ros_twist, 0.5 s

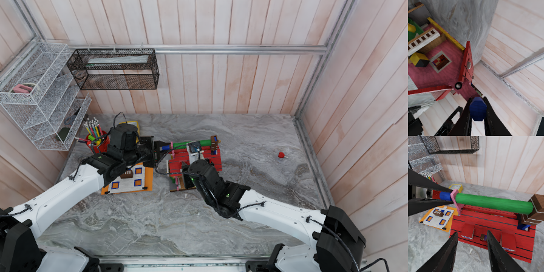R 294 -22 228, 84 37 -40, 37 -92 -9, 46. L 353 61 238, 58 -65 -49, 70 9 71, 20. Camera -124 -62 877, 64 -1 -77, -1 -100 0

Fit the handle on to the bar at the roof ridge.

right_twist: {linear: {x: 0.000, y: 0.000, z: 0.000}, angular: {x: 0.00, y: 0.00, z: 0.00}}
right_gripper: {position: 0.046}
left_twist: {linear: {x: -0.001, y: -0.001, z: 0.000}, angular: {x: 0.00, y: 0.00, z: 0.00}}
left_gripper: {position: 0.017}
